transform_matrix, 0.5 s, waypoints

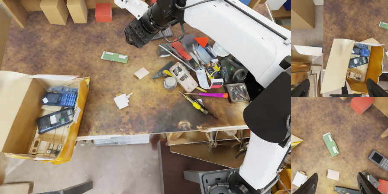R 462 -48 161, 36 40 -84, 72 -69 -2, 66. L 275 356 303, 45 0 -89, 0 -100 0, 95. Camera 86 -17 590, 36 -8 -93, -11 -99 4
right matrix: 0.593 0.720 0.361 0.462 0.599 -0.694 0.401 -0.048 0.539 -0.022 -0.842 0.161; gripper: 0.066
left matrix: 0.893 0.000 0.449 0.275 0.001 -1.000 -0.003 0.356 0.449 0.003 -0.893 0.303; gripper: 0.095

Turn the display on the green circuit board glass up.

right matrix: 0.234 0.956 0.179 0.498 0.741 -0.295 0.603 0.024 0.629 -0.008 -0.777 0.053
